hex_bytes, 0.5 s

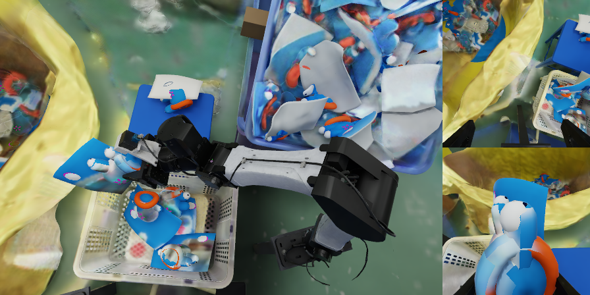R -142 615 201, -86 51 5, 10 8 99, 66. L -431 424 118, -11 90 43, 96 -1 27, 95. Camera 1300, 11 92 38, 99 -11 0

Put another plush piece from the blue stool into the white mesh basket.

7E36B07FE8C67B0395B92800800800800800800000
